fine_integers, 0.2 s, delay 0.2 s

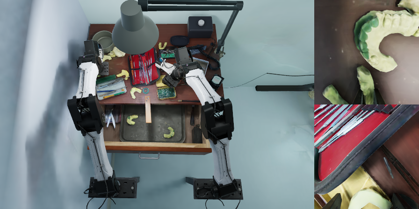R 528 -12 26, 28 42 -86, 84 -54 0, 66. L 572 344 15, 35 16 -92, 4 -99 -16, 16. Camera 72 25 916, 33 2 -94, 1 -100 -1
52805,-1220,2604,-24712,-13463,-6731,6567,57187,34367,1543,-29311,-113,-5277,1574

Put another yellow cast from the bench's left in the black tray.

52826,-1451,2625,-24777,-13359,-6732,6610,57522,34418,4771,-29192,14,-5581,0
